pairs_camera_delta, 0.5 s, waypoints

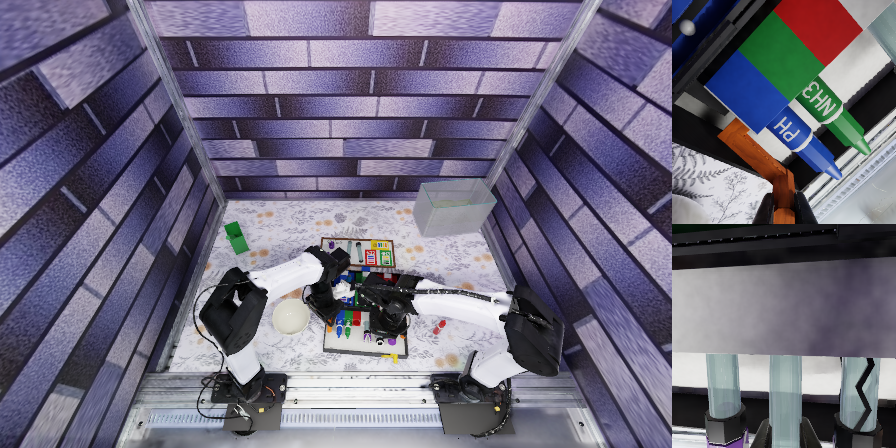R 130 326 802, -16 72 68, 98 21 0, 16. L -20 290 809, 15 85 51, 66 29 -70, 14. Camera 886, 0 -65 -76

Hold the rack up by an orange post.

R: position x=+1 y=-7 z=+15 rotation rx=+0.0 ry=+0.0 rz=-0.1 grip=-2 | L: grip=-14
